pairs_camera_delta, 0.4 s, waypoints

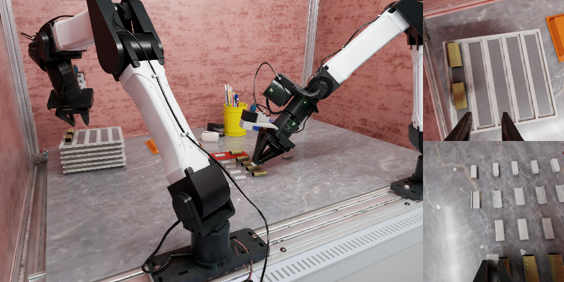R 122 48 798, -61 79 11, -23 -30 93, 13. L -359 -54 825, -7 64 76, 99 -6 14, 35. Camera 360, 0 -95 -32

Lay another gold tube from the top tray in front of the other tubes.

R: position x=-22 y=+16 z=-24 rotation rx=+0.5 ry=+0.7 rz=+0.9 grip=-5 | L: position x=-50 y=+1 z=+17 rotation rx=-1.2 ry=-9.6 rz=-2.7 grip=+4
